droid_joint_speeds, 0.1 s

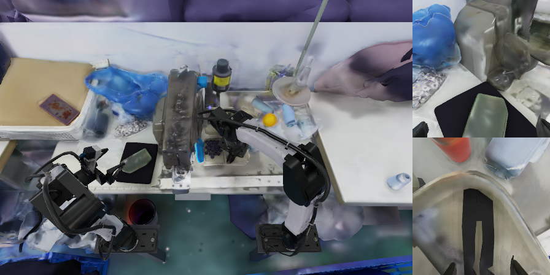R joints 38 106 85 -66 16 66, 312 -104 112, 22 -16 -96, -49 -87 3, 43. L joints 51 87 43 -52 77 95, 262 352 146, 74 -63 -24, -64 -76 1, 91. Camera -134 4 930, 52 1 -85, 0 -100 -1

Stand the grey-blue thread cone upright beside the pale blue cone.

[-0.14, -0.36, -0.34, 0.13, 0.09, 0.11, 0.52, 0.00, 0.00, 0.00, 0.00, 0.00, 0.00, 0.00]
